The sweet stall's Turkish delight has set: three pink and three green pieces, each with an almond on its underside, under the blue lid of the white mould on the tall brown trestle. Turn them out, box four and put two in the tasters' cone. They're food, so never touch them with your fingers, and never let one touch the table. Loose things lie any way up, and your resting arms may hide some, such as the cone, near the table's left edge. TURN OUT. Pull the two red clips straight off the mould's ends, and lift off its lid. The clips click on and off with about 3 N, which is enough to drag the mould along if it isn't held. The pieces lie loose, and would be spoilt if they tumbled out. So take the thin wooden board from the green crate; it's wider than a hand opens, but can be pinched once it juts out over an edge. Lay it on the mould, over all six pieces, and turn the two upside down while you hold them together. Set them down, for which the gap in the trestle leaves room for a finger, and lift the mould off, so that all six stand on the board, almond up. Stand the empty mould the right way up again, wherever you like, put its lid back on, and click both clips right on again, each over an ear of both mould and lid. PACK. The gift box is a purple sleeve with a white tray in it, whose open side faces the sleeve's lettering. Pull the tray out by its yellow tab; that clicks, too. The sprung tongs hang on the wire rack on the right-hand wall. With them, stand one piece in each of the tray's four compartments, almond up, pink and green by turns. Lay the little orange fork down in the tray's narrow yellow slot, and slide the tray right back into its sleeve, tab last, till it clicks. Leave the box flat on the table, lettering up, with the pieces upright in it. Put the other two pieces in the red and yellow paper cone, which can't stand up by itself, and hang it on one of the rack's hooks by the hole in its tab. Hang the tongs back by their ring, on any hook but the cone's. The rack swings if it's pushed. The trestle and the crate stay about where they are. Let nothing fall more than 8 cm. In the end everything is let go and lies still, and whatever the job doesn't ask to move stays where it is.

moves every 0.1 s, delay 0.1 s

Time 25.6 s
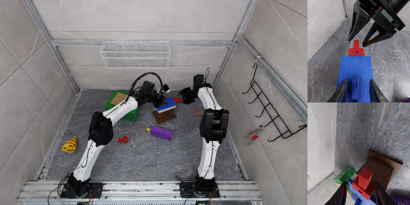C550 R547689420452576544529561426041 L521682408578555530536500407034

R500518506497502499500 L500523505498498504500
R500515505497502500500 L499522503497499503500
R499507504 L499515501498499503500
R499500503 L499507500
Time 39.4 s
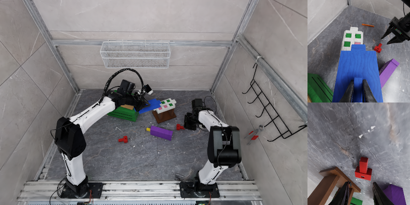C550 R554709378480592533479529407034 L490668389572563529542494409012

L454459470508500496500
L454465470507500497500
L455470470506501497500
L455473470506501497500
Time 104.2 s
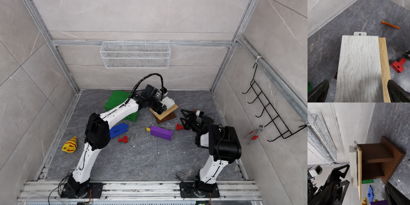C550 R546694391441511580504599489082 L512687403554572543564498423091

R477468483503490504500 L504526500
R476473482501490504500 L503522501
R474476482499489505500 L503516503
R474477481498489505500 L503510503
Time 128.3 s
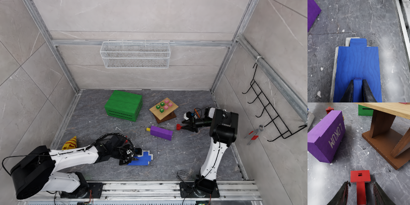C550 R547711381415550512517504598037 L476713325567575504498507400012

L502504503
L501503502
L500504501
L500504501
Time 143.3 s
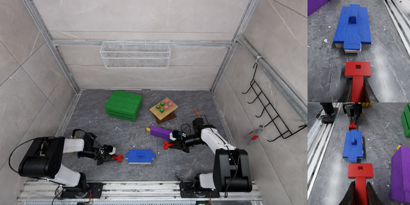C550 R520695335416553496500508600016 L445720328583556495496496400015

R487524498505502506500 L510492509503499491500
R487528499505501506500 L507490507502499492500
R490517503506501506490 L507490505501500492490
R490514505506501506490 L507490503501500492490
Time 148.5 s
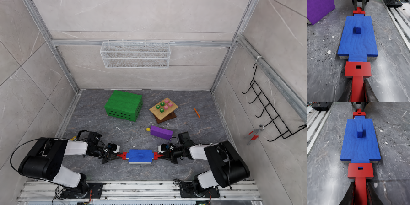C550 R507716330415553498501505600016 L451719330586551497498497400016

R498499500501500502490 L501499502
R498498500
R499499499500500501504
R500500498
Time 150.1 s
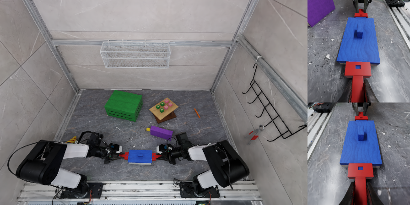C550 R504716329415553497500506600016 L454719330585552498499498400016

R493498507 L507499503
R493498507503499499504 L507499503
R493498507503499500500 L507499503
R493498507503499500500 L507499503
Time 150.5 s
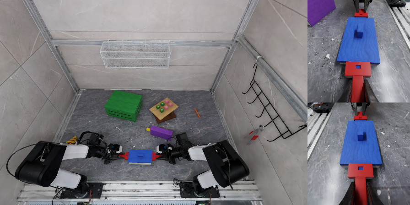C550 R504716329415553497500506600016 L454719330585553499500498400016

R493498507503499499490 L507499503
R493498507503499499490 L507499503
R493498507503499499504 L507499503
R493498507503499499500 L507499503
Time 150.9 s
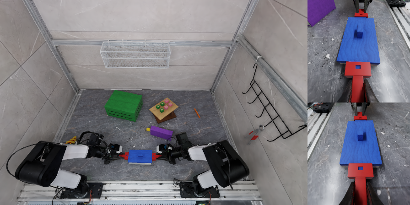C550 R504716329415553497500506600016 L454719330585553499500498400016

R493498507503499500500 L507499503
R493498507503499500490 L507499503
R493498507503499499490 L507499503
R493498507503499499504 L507499503
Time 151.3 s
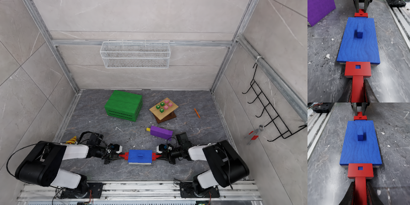C550 R504716329415553497500506600016 L454719330585553499500498400016

R495499505502499500522 L505499503501501499521
R497499504502500500522 L502500502501500500521
R500500503501501500514 L499501502500499500517
R504500503500502500500 L496502501
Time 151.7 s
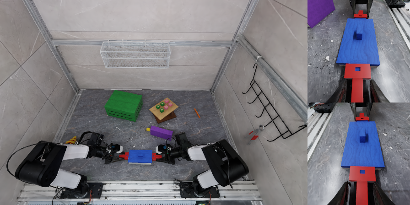C550 R503716329415552496499506600036 L455719330585552499499499400035

R510488502 L492489500
R514475501 L487477499
R517464504499502499500 L484465499
R517459507499502497500 L485460499
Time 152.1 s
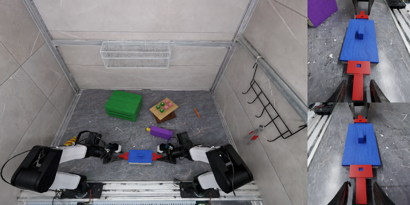C550 R505712330415552498501504600036 L452715331585553502502500400036

R517464511496504494521 L490474493496502500500
R517470513493505492521 L496487488494503499500
R515478513493505492511 L500496487494503498500
R516483519494508490500 L501497493496502498500
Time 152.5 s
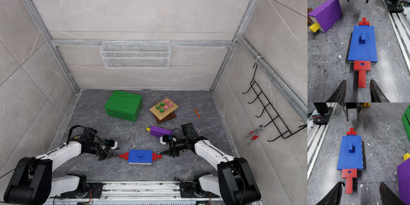C550 R509698336415553503505502600057 L449707331584555502502500400036

R517486525494510488500 L501495497498502497500
R517488528495511487500 L501495499499502497500
R519497535496512486500 L502495500499501497500
R520507536495514486500 L502495501
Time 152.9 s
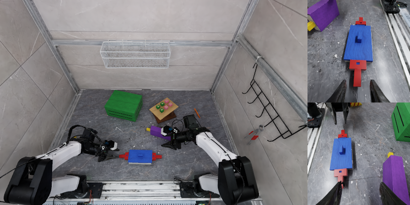C550 R511691344419558508512504599057 L449707329584554499501498400036

R520513535495514486500 L501497501
R518514532496513487500 L501498501
R516512529499511489500
R515511526500510491500
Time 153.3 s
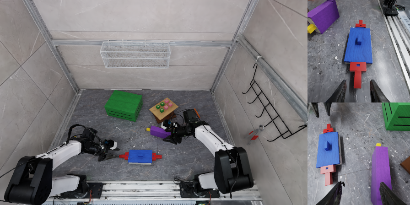C550 R514694353426566512522507597057 L449706329585553499500497400036

R514510524501509492500
R513507523501508493500
R511504522502507493500
R511503520502506494500
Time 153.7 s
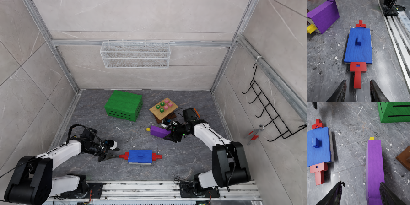C550 R516698357430569515527507596057 L449706329585553499500497400036

R511503519502506494500
R510503518502506494500
R510503518502506494500
R509501516502505495500
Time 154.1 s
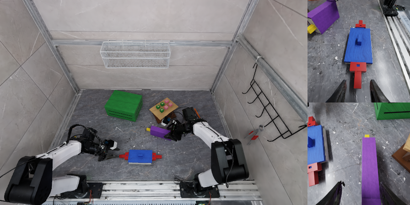C550 R517699360432571517530507595057 L449706330585553499500498400036

R509500514502504496500
R508499512502504496500
R508499510502504496500
R508499510502503496500
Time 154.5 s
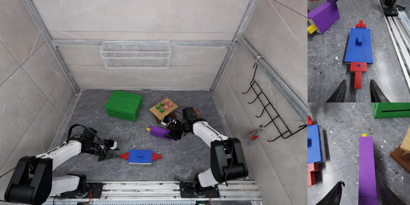C550 R517699361433572517531506595057 L449706330585553499500498400036

R508499510502503496500
R507499508501503497500
R505501504
R502502500
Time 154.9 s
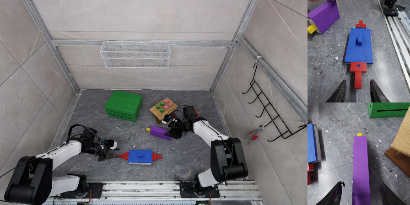C550 R519699364435573521534503594057 L449706330585553499500498400036

R501502499
hold
hold
hold
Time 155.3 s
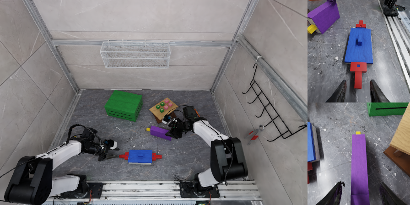C550 R519699364436574521534503594057 L449706330585553499500498400036

hold
R498507499499499500500 L505493505499501501540
R497514499 L510486510498501501540
R497518499 L516475518496501502537
R498519499501498500500 L518470522494500503517
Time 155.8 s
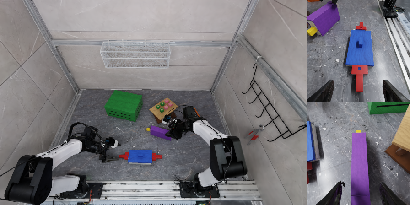C550 R519701364436574520534505594057 L451704332585552498499497400079

R498519498 L517471522493499504509
R498519499 L517473521491499505500
R498519499 L517474519490499505500
R498519498501498500500 L516475519490499506500
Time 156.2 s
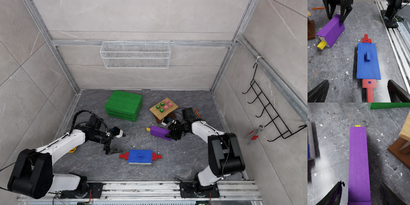C550 R519706365436574519534505594057 L458693340585553494497493400091

R498514498 L516474519491499506500
R498508498 L516474519491499506500
R498504497 L516475517491499506500
R498504496502498500468 L516474517491499506500
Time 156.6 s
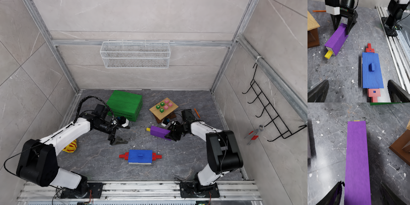C550 R519709365436575519534506594057 L465683347583555490497487401091

R499504496501498500468 L516474517491499506500
R499505495501498500483 L515474517491499505500
R499504495501498499494 L515474517491499506500
R499504495500498499494 L516474517490499506500
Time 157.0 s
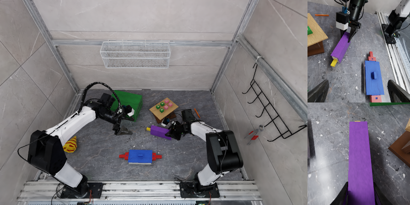C550 R519709365436574520534505594031 L471673355582556486497480402091

R499504496500499499494 L516475516491500506500
R499493496499499499504 L509486507493500505500
R500481496 L501497499494499505500
R499473495501499499500 L496503494495499505500
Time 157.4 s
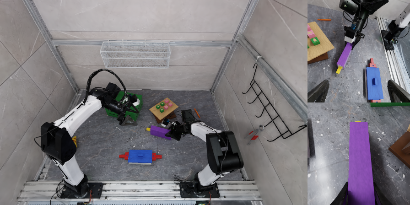C550 R519709365436574520533503594031 L477665361581556483497475403091

R499464497504498498500 L497503496497499504500
R496461501512496497500 L498502498
R495461503519494497500
R495465502523493496500
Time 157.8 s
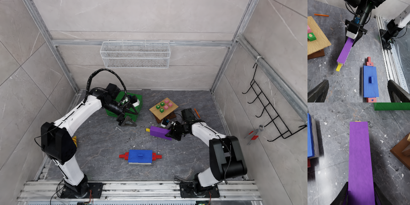C550 R518703362437575520530500595031 L476666360579558481498471404091

R495469501525493495500
R495473502525493494500
R495473504527493494500
R495471507528493495500
